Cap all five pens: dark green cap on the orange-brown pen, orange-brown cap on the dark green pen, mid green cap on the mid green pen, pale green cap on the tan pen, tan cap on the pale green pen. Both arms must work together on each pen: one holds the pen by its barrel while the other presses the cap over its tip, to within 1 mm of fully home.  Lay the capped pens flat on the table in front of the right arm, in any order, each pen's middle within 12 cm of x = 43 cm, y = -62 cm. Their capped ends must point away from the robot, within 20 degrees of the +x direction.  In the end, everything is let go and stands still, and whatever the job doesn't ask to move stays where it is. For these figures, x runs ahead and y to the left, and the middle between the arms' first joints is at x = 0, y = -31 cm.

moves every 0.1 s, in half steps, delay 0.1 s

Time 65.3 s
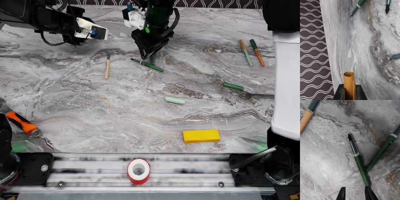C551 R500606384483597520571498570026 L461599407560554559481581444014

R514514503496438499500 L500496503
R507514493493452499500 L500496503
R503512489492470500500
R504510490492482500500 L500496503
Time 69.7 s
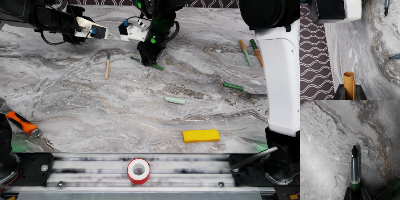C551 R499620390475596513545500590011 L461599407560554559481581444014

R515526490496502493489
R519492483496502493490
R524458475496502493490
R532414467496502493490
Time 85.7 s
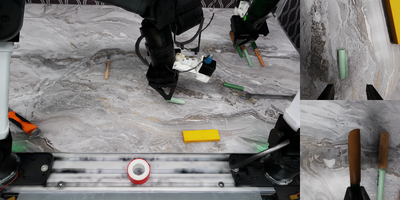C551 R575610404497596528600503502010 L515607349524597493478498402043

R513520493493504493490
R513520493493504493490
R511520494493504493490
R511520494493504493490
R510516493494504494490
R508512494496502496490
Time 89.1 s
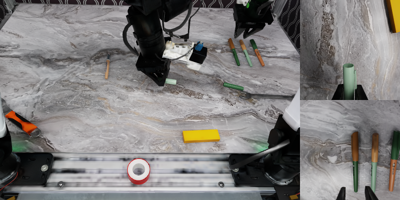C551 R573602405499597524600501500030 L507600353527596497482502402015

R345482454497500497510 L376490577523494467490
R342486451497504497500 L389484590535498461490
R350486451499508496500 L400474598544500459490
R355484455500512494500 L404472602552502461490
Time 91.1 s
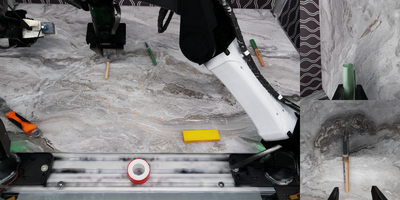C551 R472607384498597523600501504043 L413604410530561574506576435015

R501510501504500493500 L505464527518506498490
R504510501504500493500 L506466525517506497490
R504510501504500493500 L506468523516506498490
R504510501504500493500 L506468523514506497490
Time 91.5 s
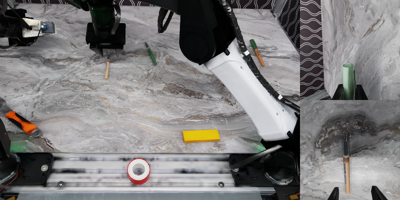C551 R472607384497597523600502504043 L413604411529560575505577436015

R504510501504500493500 L506468523514506497490
R504510501504500493500 L506468523514506497490
R503510500504500493500 L506468523514506497490
R503510497503500494500 L506468523514506497490
R501508496 L505472521513504498490
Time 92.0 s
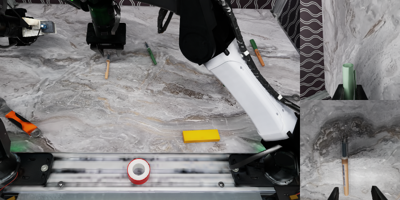C551 R472607384499597525600500504043 L413603411531558575505578437015

R500504497 L503482514510502498490
R501506499 L502492507
R500506497 L501496504
R500506497
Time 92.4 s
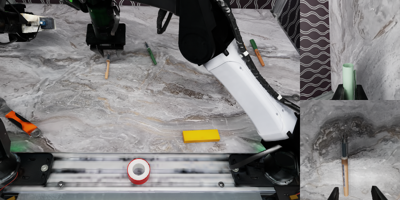C551 R472607384499597525600500504043 L414600413532555577504581441015

R500506497
R500506497
R500506497
R500504497
hold
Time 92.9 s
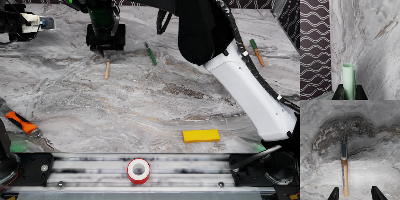C551 R472608384500597525600499504043 L414600414532554578504581442015

hold
hold
hold
R501506493500496500500
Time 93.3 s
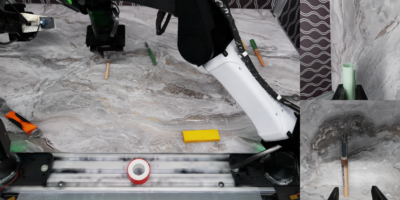C551 R472608384500597525600499504043 L414600414532554578505581442015

R500512489500492500500
R494532492500492500500
R483530503501494504500
R475524512506494508500
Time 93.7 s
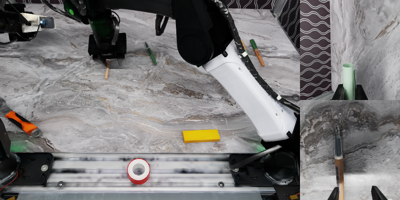C551 R473614382503597523600495505043 L414600414532554578505581442015

R478532515504496507500
R486542509
R492544503
R496540501499496499495
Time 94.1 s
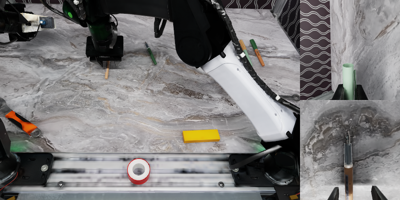C551 R470618384500597526600499505043 L414600414532554578505581442015

R496532501500496500495
R496530501500496500494
R500536500
R504540496497496497471
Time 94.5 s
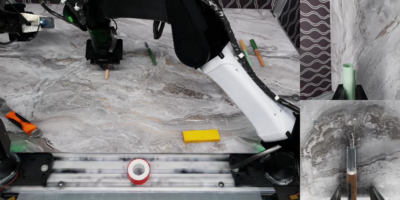C551 R469620384499596527600500505037 L414600414532554578505581442015

R507542496496496496473
R511542491493496496485
R511544488491496495500
R511544488491496495500
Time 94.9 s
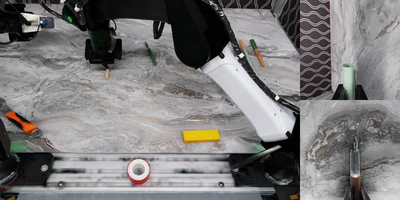C551 R468620385498596529600501505011 L414600414532554578505581442015

R511544488491496495500
R515526484491496495489 L504502499
R519506483491496495489 L508502497500502500490
R528460477491496495490 L537502488500510500490
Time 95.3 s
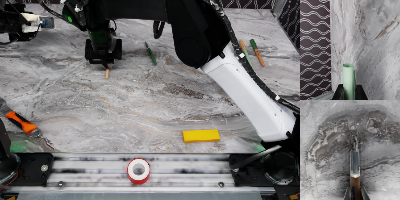C551 R468620386498596530600501505010 L414600414532554578505581442015

R538414470490496493490 L565502479500518500490
R547382465486492495490 L614502465500530500490
R545352468487490502490 L646498452500540500490
R557358472475474515490 L664486447504544501490
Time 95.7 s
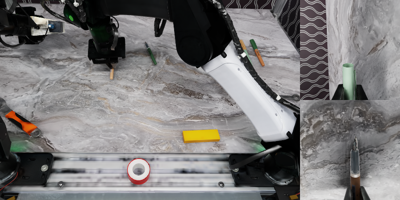C551 R473616382504597524600495507010 L425602411540556573500579439015

R576382467462460522490 L664478447507546501490
R605426465450442535490 L662482444506546503490
R619462462442430546490 L659486444504544501490
R612480458450424569490 L656490445504544501490
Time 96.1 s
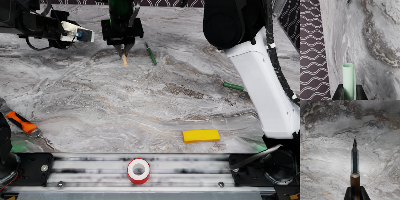C551 R486602378494600506597505522010 L453601404558555560484580442015

R590476459462422591490 L654490446504542501490
R564468459482428602490 L633488456504536501490
R540456469498438606490 L618488469504530501490
R515452478509452592490 L580492486504520501490
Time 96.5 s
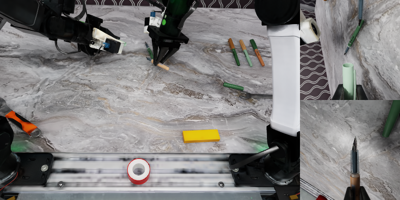C551 R509606373467591476582540540010 L479600394571554544470580449015

R500452483514464575490 L552498492501512501490
R484452488514474555490 L523500500
R481454488511484541490 L509498503
R483456492509490531490 L503496503
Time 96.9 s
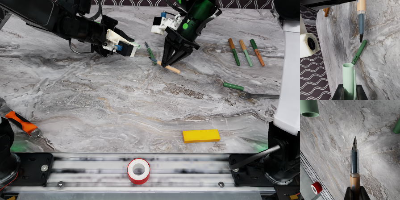C551 R512606371449581471564558551010 L488600392575554539467581451015

R487458490506494525490 L501496504
R490460490505496521490 L501496504
R491460492503498520490 L501496504
R493462490502498518490 L501496504
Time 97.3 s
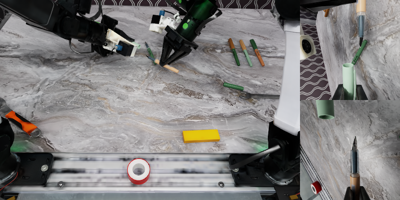C551 R511605372446579471558560555010 L488600392575554539467581452015

R493462490502498518490 L500496503
R493464490502498518490
R493464490500498517490
R493464490500498517490
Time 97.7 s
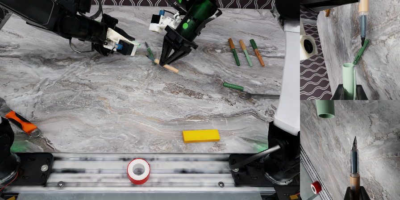C551 R511605372445579471558560555010 L488600392575554539467581452015

R493464490500498517490
R493464490503498517490
R493464493503498517490
R494466492502500516490
R494472492499500513490
R497476492499500513490
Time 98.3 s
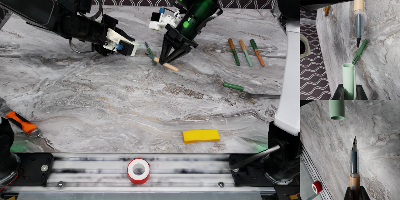C551 R510603371444578472556561556010 L488600392574555539466581451015

R497476492499500513490
R496476493499500513490
R497476492500500511490
R497476492500500511490
R498476493500500511490
R497476494500500511490
R497476494500500511490
R497476494500500511490
R497476494500500511490
R497476494500500511490
R498480493499500510490
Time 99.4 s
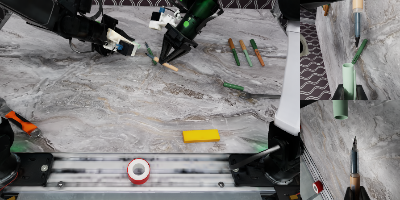C551 R510602371443577472555562556010 L488600392574555539466580451015

R497486494499500507490
R499496496
R499500496
R500500494
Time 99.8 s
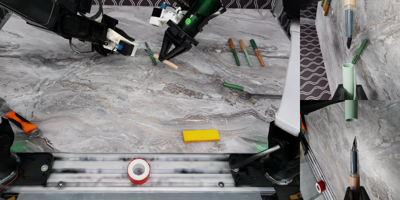C551 R510600371440575472553563556010 L488600392574555539466580451015

R501500496
R499500496 L504500496
R499498496 L507500493500502500490
R499498496 L507502493
R499498496 L506502494
R499498496 L501502496
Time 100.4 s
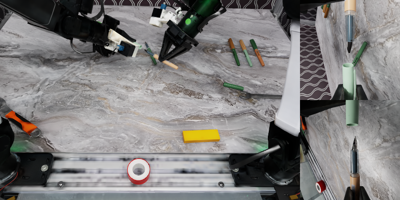C551 R510600371440575472553563556010 L489600391575555538466580452015

R499498496
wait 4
L499502496499500501490
R501502501 L500504494
L504504490497502500490
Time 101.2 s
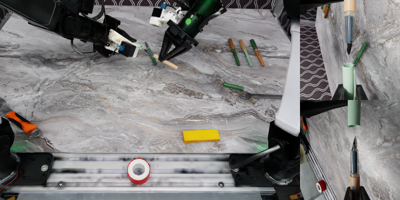C551 R510600371440575472553564556010 L489600391574555538465581452015

L508506489496504501490
L511506486496506501490
L512506484496506501490
L512506484497506500490
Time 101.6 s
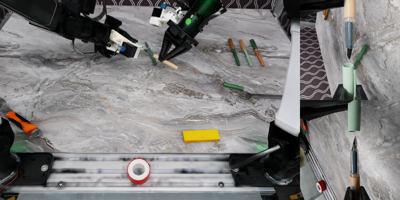C551 R510600371440575472553564556010 L491600390575555537465580452015

L515504484497506500490
L515504484497506500490
L517504483497506500490
L519502480497508500490
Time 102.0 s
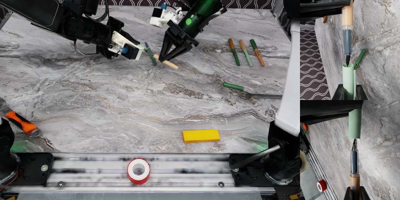C551 R510600370440574471553564555010 L492600389575556536463580453015

L525502477499510499490
R497502503 L529502473499512499490
R497500506 L532502467499512499490
R496500507 L532500464499508501490
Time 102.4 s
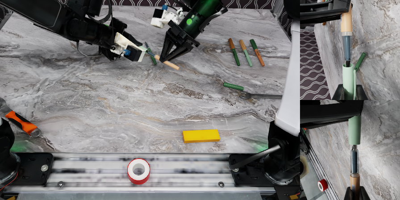C551 R510600370440574471554565554010 L494601387575556535462580453015

R495498511507498504490 L530500460500502503490
R488494519511496508490 L532498453
R481490526516496512490 L531498447500500500490
R482492527516496510490 L529502453
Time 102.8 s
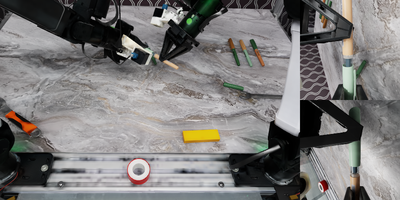C551 R510599371438573471553565554010 L499600383573557537461580454015

R484492529517498508490 L519506463497506497490
R485492530516500507490 L519508466494510497490
R485492530513502507490 L521508467493512496490
R485492530513502507490 L521510467493512496490
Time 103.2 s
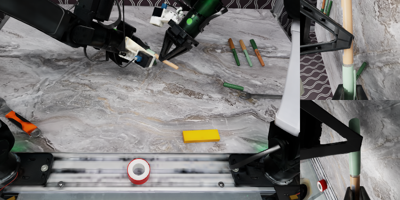C551 R510599370438573471551565556010 L499599382572557540462580454015

R485492530513502507490 L521508467493512496490
R485492530513502507490 L521508467493512496490
R485492530513502507490 L521508467493512496490
R485492530513502507490 L521508467493512496490
R485492530513502507490 L521508467493512496490
R484492529513502507490 L519508468493512496490
R484492529513502507490 L519508468493512496490
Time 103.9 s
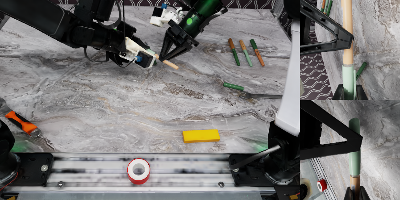C551 R510599370438573471551565556010 L499599382572557541462581455015

R474484542520502514490 L530506448490520493490
R464474554527500518490 L541502431487530490490
R449460573539498529490 L559498404483542486490
R434448592550498537490 L577492377478556482490
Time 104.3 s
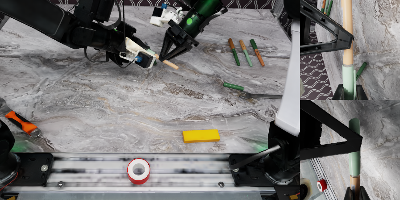C551 R510599370438573471551565556010 L499599382572556541462581455015

R428442598555496541490 L581490367477560481490
R424438605557496544490 L583490361476564479490
R427440599555496541490 L579490368476560479490
R431444595552496539490 L575490375477556481490
R452462567537498528490 L552494414484540488490
R471478542522500515490 L530498451490522493490
R478486532516500512490 L522500463493518496490
R485492522510500507490 L515500476494512497490
R483492523511500508490 L516500474494512497490
R483492523511500508490 L518500473494512497490
R483492523511500508490 L518500473494512497490
R483492523511500508490 L518500473494512497490
R483492523511500508490 L518500473494512497490
R483492523510500507490 L518500473494512497490
R485492522510500507490 L516500474494512497490
R485492522510500507490 L516500474494512497490
R489494514506500506490 L511500483497508497529
R494498506503500503490 L504500490499504499530
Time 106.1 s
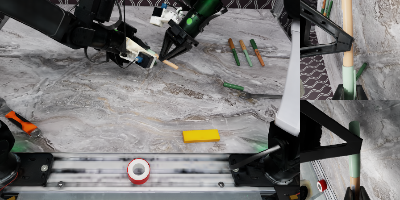C551 R510599371438573472551565557010 L500599382572556541462581455018

R499500501500500500490 L501502496500502500523
R508504483491500495490 L482504516500492503500
R511504477487500493490 L476504519500490503500
R512504476487500493490 L472502518500490503500
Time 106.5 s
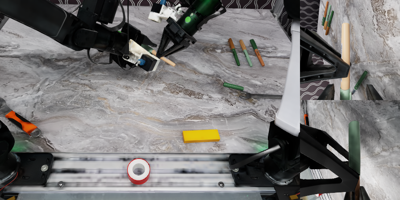C551 R508599374436573476549563560010 L503598378575555537461581456043

R515506478487502490490 L448486505500490503500
R519506480488502489490 L424472496500488503500
R548508493493512479490 L390470505499482504500
R578510508497522469490 L373474517499476504500
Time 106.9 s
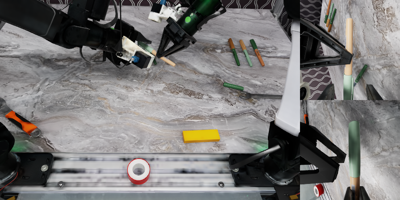C551 R508599374436573476549563560010 L497593378574554540464582457043

R622514529503540453490 L355498547496464507500
R661518546509554442490 L346520565492458509500
R681524554511564433490 L356530572490458507500
R686530557511568428490 L370530569490460507500
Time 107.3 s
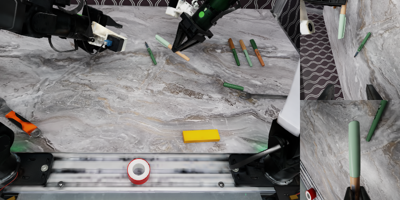C551 R523598381444583493568551553010 L476588386566552554473583452043

R688534556510572429490 L406526549493470504500
R689534554510576429490 L431524537493478504500
R675536549509572436490 L457524525494486506500
R657536545509568442490 L469522518494490506500
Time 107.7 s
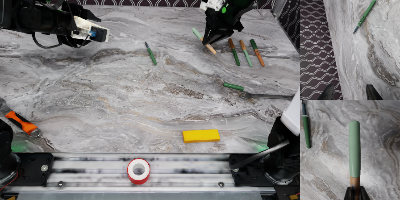C551 R544600392467593514591528532010 L464588392558553562479583448043

R618548533506552453490 L476520516496492504500
R591562524502540463490 L476520516496492504500
R562574510495526473490 L476520516496492504500
R547582503491518480490 L476520516496492504500
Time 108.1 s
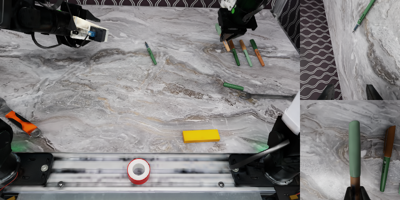C551 R561604401491595529600507507010 L463589392557554562480583447043

R540580499490512485490 L476520516496492504500
R537576496488510486490 L479514513496494504500
R535568495490508487490 L487504510
R534564491488508486490 L493498507
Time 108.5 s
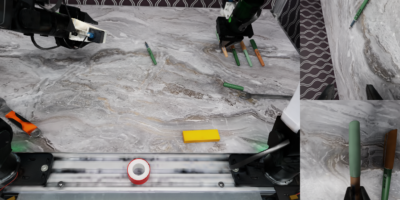C551 R563612404494595530600505504010 L461592393555556562480581445043

R531558482488508486490 L497496506
R528554480487506488490 L497496506
R528546477487506488517 L497496506
R529540475487506488517 L497496506
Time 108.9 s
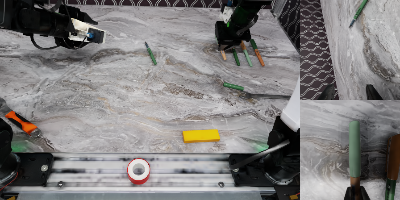C551 R564616406494595531600505503011 L461592393555556562480581445043

R529534473486506489515 L496496507
R528532471484506488500 L497496506
R529516470484508488500 L496500504
R526500470484506488500 L496502501
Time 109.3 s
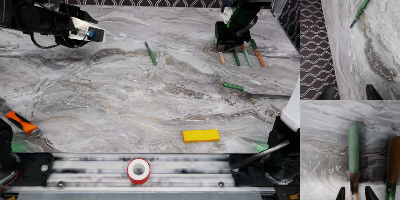C551 R564617406494595531600505503026 L461591394555556562480581445043

R526460470484506488500 L496502501
R526418473487504488500 L496502501
R525398457487490485500 L496502501
R524398434486476483500 L496502501
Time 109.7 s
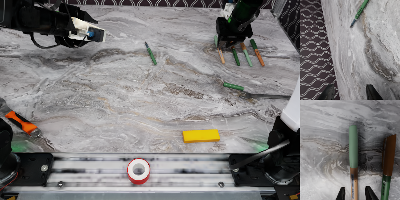C551 R564611406494595529600505503026 L461591394555556562480581445043

R520436389480446481511 L496502501
R517472361474422478511
R514500338473402477507
R512514329471392478500
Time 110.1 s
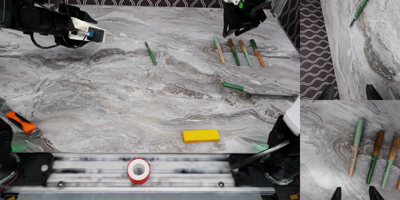C551 R564597396492596528596499528037 L460591394554556562480581445043

R509514331476386482500
R508512336480384486500
R507520354481394490500
R506530370483406492500
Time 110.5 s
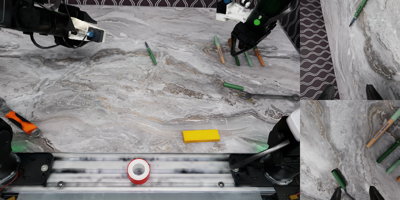C551 R564596376486597519568495573037 L460591394554556562480581445043

R507546404481430493500
R507560429481450493500
R510556455481470493500
R512552467484484493500
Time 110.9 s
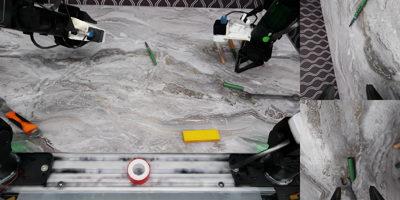C551 R563601366482597513539496592037 L460591394554556562480581445043

R514540474484492493500
R515534470483496495500
R515528467481498493500
R513526463481500493500
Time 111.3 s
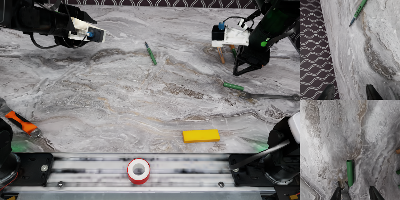C551 R563603367481597514534493594037 L460591394554556562480581445043

R513528460479500493500
R513528460479500493500
R513526460479500493500
R513526460479502493500
R513526460479502493500
R513526460479502493500
R512526459479502493500
R513526457479502493500
